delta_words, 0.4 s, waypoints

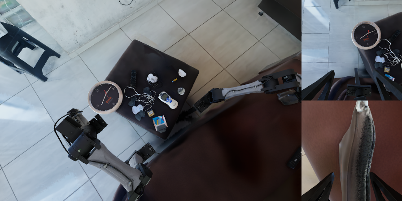R 972 881 271, 38 93 0, 27 -11 -96, 84. L -286 666 48, -29 90 34, 76 1 64, 92. Camera 963, 0 97 25, 100 0 0

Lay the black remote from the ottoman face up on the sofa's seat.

R left 10 up 110 away 10 tipright 5 open 1 L right 0
